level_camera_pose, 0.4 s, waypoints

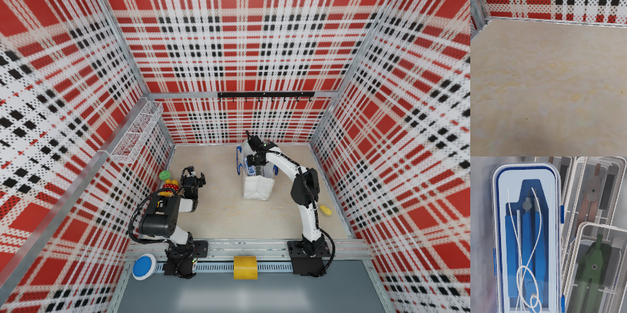R 111 751 568, -13 93 34, 98 8 15, 61. L -265 787 509, -20 32 93, 98 3 20, 91. Camera 895, -1 77 64, 100 1 0
R528688392487593534598508515061 L434697377480532593598503520091

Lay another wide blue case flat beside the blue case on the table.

R526691396487591540599507515062
